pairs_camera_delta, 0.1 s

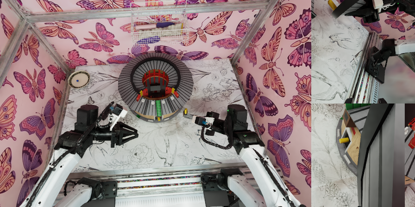R 187 73 724, -69 -19 70, 26 -97 0, 4. L -83 118 613, 96 7 29, 25 33 -91, 23. Camera 869, -1 -44 -90

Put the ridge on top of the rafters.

R: position x=-43 y=+7 z=-23 rotation rx=+8.7 ry=-13.1 rz=-9.7 grip=-4 | L: rotation rx=+0.0 ry=-0.1 rz=+0.0 grip=+1
